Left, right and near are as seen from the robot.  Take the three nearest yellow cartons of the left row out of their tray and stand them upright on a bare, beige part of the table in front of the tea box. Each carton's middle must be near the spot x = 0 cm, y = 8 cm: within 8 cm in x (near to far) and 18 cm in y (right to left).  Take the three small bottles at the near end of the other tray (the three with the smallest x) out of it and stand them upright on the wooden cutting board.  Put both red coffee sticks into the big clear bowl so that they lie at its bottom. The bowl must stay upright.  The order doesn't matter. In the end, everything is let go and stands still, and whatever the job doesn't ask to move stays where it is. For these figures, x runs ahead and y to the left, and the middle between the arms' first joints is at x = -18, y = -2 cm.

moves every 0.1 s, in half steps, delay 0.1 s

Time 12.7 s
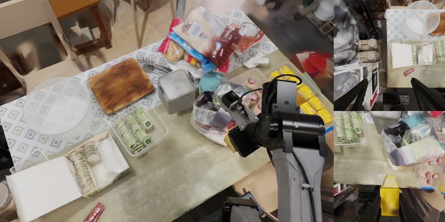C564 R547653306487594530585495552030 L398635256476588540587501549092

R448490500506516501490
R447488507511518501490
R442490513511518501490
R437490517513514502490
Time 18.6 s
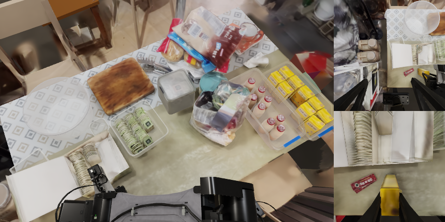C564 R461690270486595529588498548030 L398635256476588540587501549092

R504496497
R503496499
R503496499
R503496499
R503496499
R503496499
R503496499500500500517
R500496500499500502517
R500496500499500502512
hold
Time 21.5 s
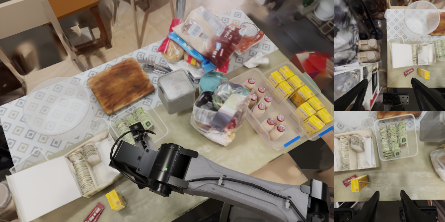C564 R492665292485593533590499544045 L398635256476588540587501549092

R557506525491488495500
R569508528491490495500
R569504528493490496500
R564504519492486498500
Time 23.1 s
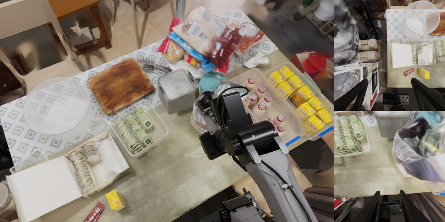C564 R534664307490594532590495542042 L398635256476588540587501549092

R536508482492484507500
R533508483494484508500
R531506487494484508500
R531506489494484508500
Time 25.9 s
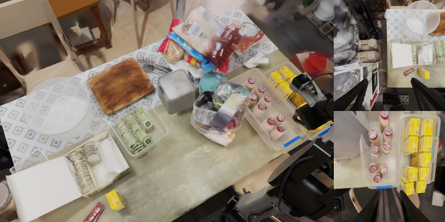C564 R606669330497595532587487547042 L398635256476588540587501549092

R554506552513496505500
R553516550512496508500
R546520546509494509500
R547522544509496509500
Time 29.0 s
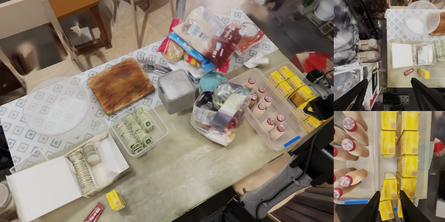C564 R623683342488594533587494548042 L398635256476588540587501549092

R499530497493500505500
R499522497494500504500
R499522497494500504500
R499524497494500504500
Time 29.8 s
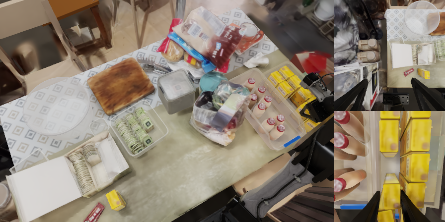C564 R622688342485594530587498548042 L398635256476588540587501549092

R499510497
R499510497
R499510497
R499510497
R499508497
R497506496
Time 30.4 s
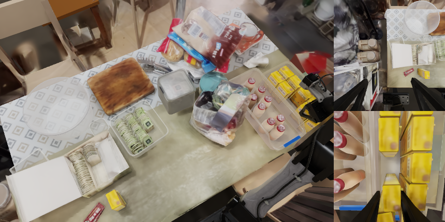C564 R623689342484594529587499548042 L398635256476588540587501549092

R498502495
R498500495
R498502495
R498502495
R500500496
R498500495
R498500495
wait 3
R499500497500500500493
R499500497500500500493
R498500499500500500486
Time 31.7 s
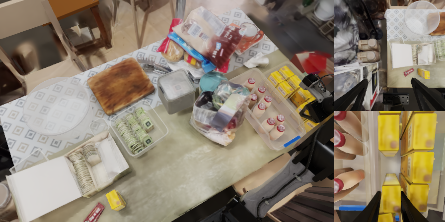C564 R623689342485595529587499548036 L398635256476588540587501549092

R498500499500500500486
R498500499500500500486
R498500499500500500486
R498500499500500500493
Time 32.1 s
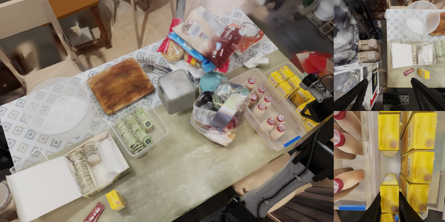C564 R623689342485595529587499548031 L398635256476588540587501549092

R498500499500500500493
R491486504500500500493
R486472511501502498490
R484446510503504495490
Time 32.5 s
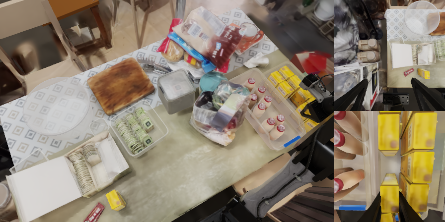C564 R623689342485595529588500548030 L398635256476588540587501549092

R481422511504504493490
R478382511507504490490
R486340515515506483490
R494354517518506482490
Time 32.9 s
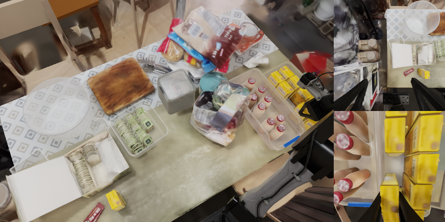C564 R620683342486596525588501547030 L398635256476588540587501549092

R488352510520506483490
R481360506516504486490
R462374494514504489490
R446380483514504489490
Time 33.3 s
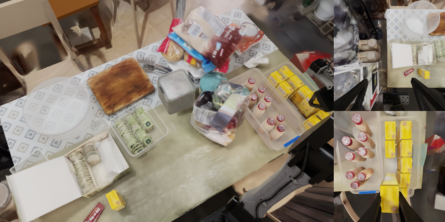C564 R619667342493595529589493545030 L398635256476588540587501549092

R428406470513502493490
R422430463512502495490
R424456464510502498490
R432466470513502497490
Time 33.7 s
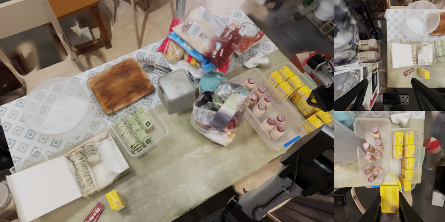C564 R609658336493595530589492545030 L398635256476588540587501549092

R435466474515500497490
R434462475517500493490
R433456477520500492490
R430458478522500493490
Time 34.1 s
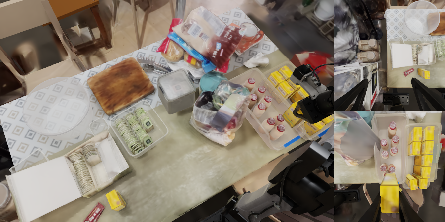C564 R595658326490596527589497546030 L398635256476588540587501549092

R453462492520502492490
R453466492519502494490
R447468489518502496490
R450474488518502496490
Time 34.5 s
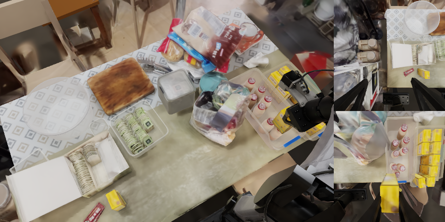C564 R586656320490596528589496546030 L398635256476588540587501549092

R445468485521502495490
R440468481520502497490
R446472486517502497490
R440474485517502497490
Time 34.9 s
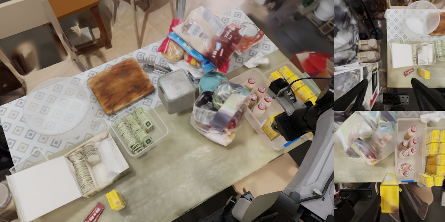C564 R576654314491595531589494546030 L398635256476588540587501549092

R433478482513502500490
R434482480512502499490
R434478480512504499490
R431482481511504501490
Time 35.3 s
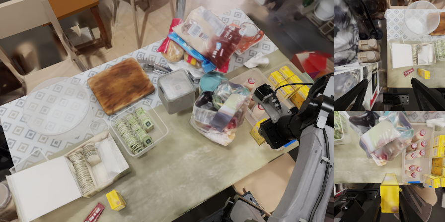C564 R566653310490594532588493547030 L398635256476588540587501549092

R421486482508504502490
R418486485508506502490
R417488491508510502490
R419488497507512504490
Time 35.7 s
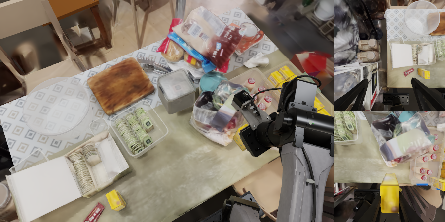C564 R551653305489595530585494552030 L398635256476588540587501549092

R443488502510516503490
R443490511510518503490
R437490517510518503490
R442486522513514505490
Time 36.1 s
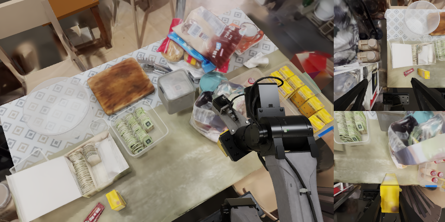C564 R540654302489596526585495553030 L398635256476588540587501549092

R439488527514516507490
R430488532514516507490
R428488535514512507490
R428486535517514511490
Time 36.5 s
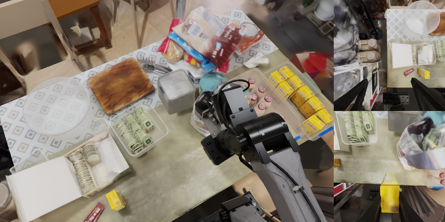C564 R529656300490597522584496554030 L398635256476588540587501549092

R432480537519516512490
R422478530520512513490
R417476527520512514490
R411474524522512518490
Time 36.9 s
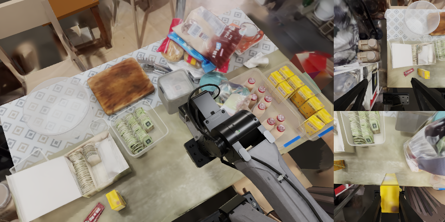C564 R522658298493598520585496553030 L398635256476588540587501549092

R409470521523514521490
R405470514522514523490
R402470511519514523490
R401472505519514525490
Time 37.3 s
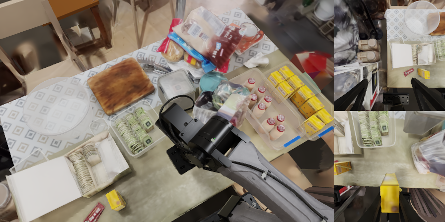C564 R511659294493597521585495553030 L398635256476588540587501549092

R399472500519514525490
R395472491518512527490
R392470488517512529490
R414470501517514529490
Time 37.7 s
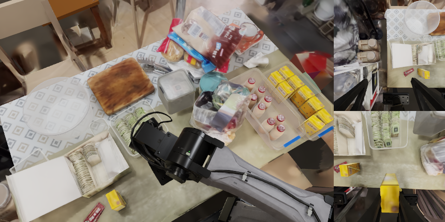C564 R500660288491597522585496553030 L398635256476588540587501549092

R413470498514514530490
R406470490514512530490
R406470490513508527490
R400482485512508529490
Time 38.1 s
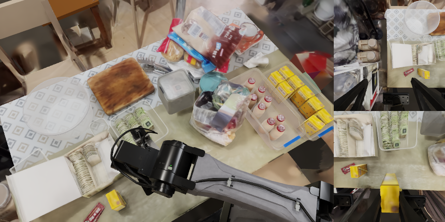C564 R491661283489597523585497552030 L398635256476588540587501549092

R400490485511512531490
R394496479511510531490
R402516486511510531490
R412534493510510530490
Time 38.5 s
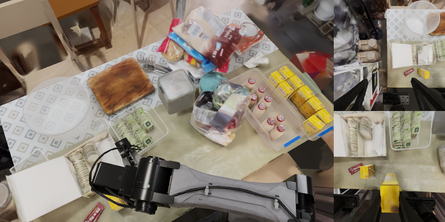C564 R484664278487596525586498552030 L398635256476588540587501549092

R428534499511508528490
R444548505508508524490
R448552509508506524490
R452536511508506524490
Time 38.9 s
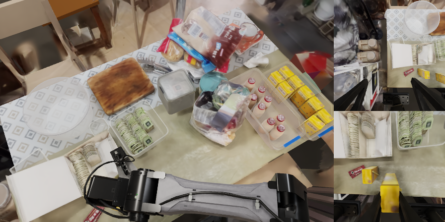C564 R480673276486596526587500550030 L398635256476588540587501549092

R451532513509504522490
R447526511510504521490
R452530511509502518490
R457528509508502515490
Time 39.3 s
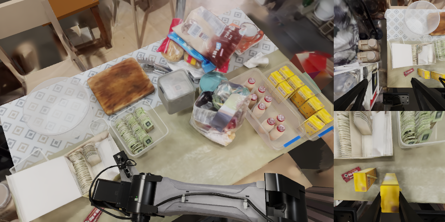C564 R479682276486596526587500549030 L398635256476588540587501549092

R459520510506502514490
R459512510507502513490
R461508510507502513490
R466508510506502510490
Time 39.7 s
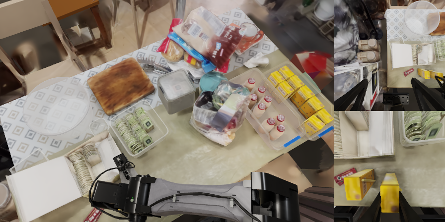C564 R479687276488596526587498549030 L398635256476588540587501549092

R468508510506502510490
R469510509507502508490
R469508509507502508490
R469502509508502511490
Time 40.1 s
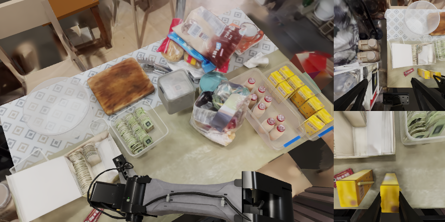C564 R479690276491596525587496549030 L398635256476588540587501549092

R469500509507502513490
R469500509507502513490
R469500509507502513490
R469498509507502513490
R469500509507502513490
R471498508505502512490
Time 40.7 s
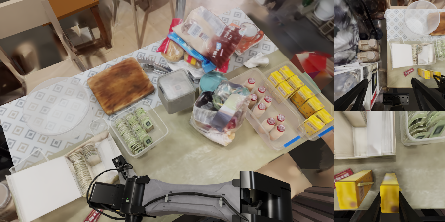C564 R478690276490596527587495549030 L398635256476588540587501549092

R475498505503502511490
R482498504503502508490
R490498502
R497496501
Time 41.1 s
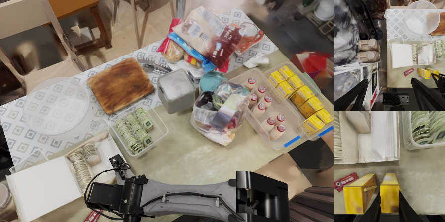C564 R475690277486595529588498548030 L398635256476588540587501549092

hold
R503496499
R503496499
R503496499
R503496499
R503496499
R503498499
R503498499
R503498499
R503496499498500499517
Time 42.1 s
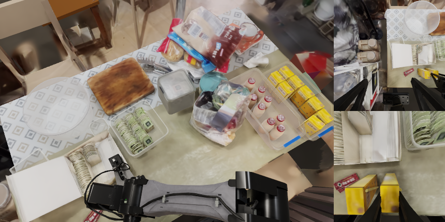C564 R474690277486595529588499548030 L398635256476588540587501549092

R502498501498498499517
R500496500500500500512
hold
hold
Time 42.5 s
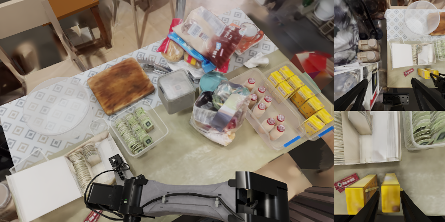C564 R474690277486595529588499548045 L398635256476588540587501549092

hold
R500468500
R499440502
R504406505
R514388507
R553398527499498497500
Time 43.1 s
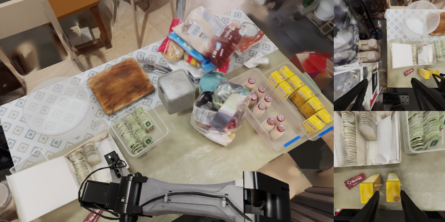C564 R472679277482594529588502548045 L398635256476588540587501549092

R587416545497496492500
R607452555497494487500
R602476547495490488500
R573498524494484490500
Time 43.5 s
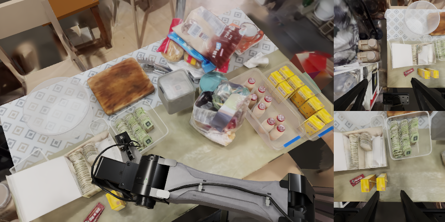C564 R484665287482593533589502545045 L398635256476588540587501549092

R572514521492484489500
R570516525491484491500
R574512531492486494500
R570506529493484496500
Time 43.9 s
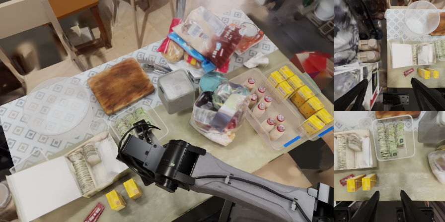C564 R495665295484593532589499546045 L398635256476588540587501549092

R565506522493482496500
R562508518491480495500
R561512513491480495500
R558512509490480497500
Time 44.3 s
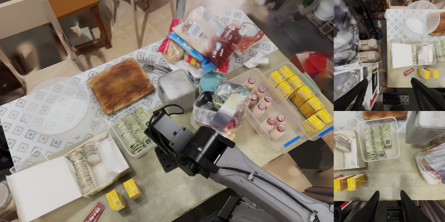C564 R506664301485594532588498547045 L398635256476588540587501549092

R556512504491480500500
R555510503491480500500
R552510500492480503500
R549510496492480503500
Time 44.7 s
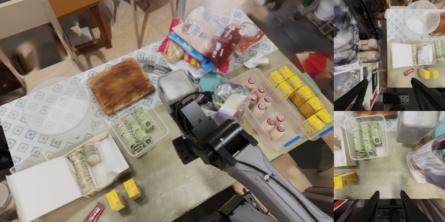C564 R518664305487594532587496548045 L398635256476588540587501549092

R547512492492480503500
R543512491492480503500
R542512488491482504500
R540512487491482504500
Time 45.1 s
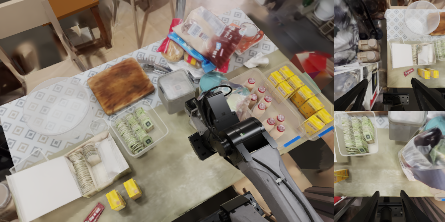C564 R527664307487594531587495550045 L398635256476588540587501549092

R539512484493482505500
R536512482495480506500
R534512481494482508496
R532510481494482508500
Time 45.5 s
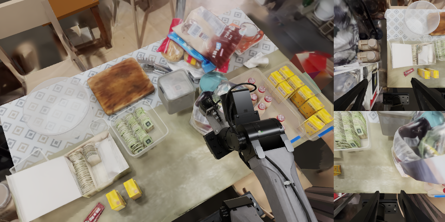C564 R537664307488595530586495550045 L398635256476588540587501549092

R531510482494482508500
R529510483495480509500
R528508485497480510500
R529508488497480510500
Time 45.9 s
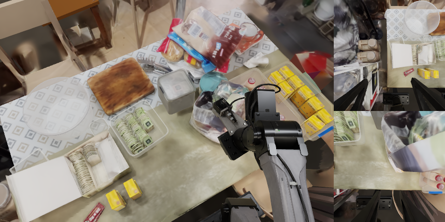C564 R546664307489595529586495551042 L398635256476588540587501549092

R529508492497482510500
R531508496497482510500
R535508502497482510500
R539504507499482511500
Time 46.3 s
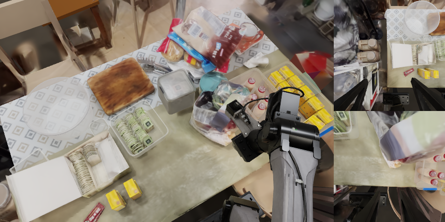C564 R555665306489595528585494552042 L398635256476588540587501549092

R546500515503482511500
R553498520506482510500
R557498525507480508500
R561500529508480506500
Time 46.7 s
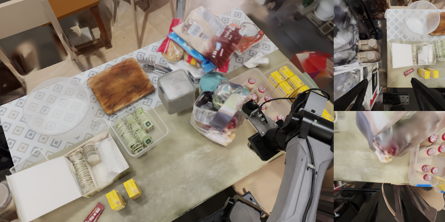C564 R568666307490596526584495554042 L398635256476588540587501549092

R550498530510482507500
R553500536511484505500
R560500542513484505500
R562500545513486505500
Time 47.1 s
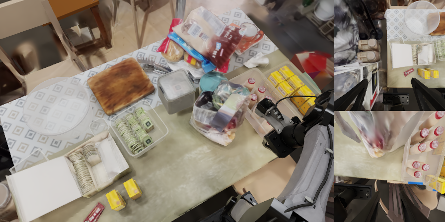C564 R579667309489596524582495557042 L398635256476588540587501549092

R568502548514488503500
R570502552517488502500
R567502550517490502500
R571504550517490502500
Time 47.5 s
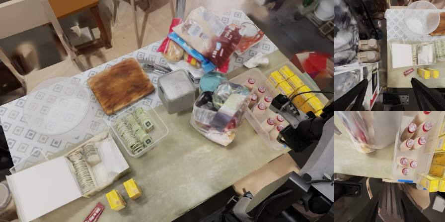C564 R591668313491596525580492559042 L398635256476588540587501549092

R575504552517490502500
R568504548515492501500
R569506549515492501500
R572508548515492501500
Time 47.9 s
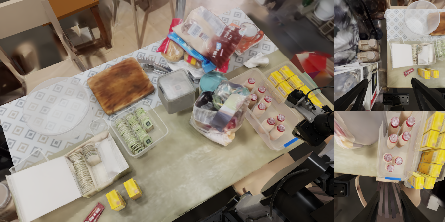C564 R602668318493596527579489560042 L398635256476588540587501549092

R563508543514492503500
R566512543514492503500
R569510544514492503500
R553508541513492505500
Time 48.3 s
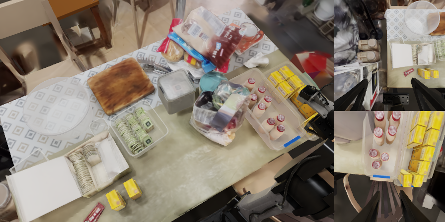C564 R614668323496596529578485561042 L398635256476588540587501549092

R551518537512492508500
R542524533511492510500
R542526533510494512500
R528536523506494514500
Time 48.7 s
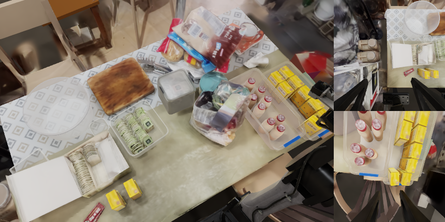C564 R624670327497595530577482562042 L398635256476588540587501549092

R515538519505494516500
R503538515504496518500
R500536513504496518500
R500532513504496518500
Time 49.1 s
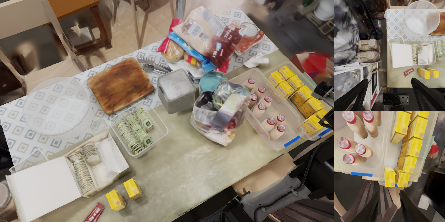C564 R627674328495596529576485563042 L398635256476588540587501549092

R500530513507498517500
R499532511506498519500
R497532510504498518500
R496530512504496518500
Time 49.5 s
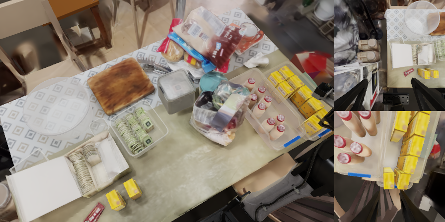C564 R628676329494596528577486563042 L398635256476588540587501549092

R493526510505496516500
R491520509505498516500
R487516507505498516500
R487516507505498516500
